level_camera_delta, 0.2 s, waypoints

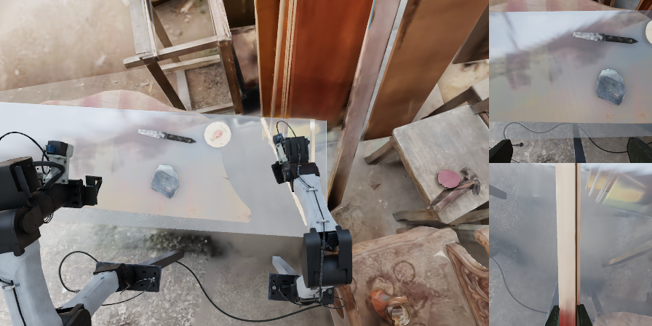R 131 1033 192, -10 96 25, 93 0 37, 15. L -402 750 108, 4 88 47, 100 -1 -7, 92. Camera 1048, 0 98 20, 100 0 0

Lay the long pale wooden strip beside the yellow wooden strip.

R513453506516507502493
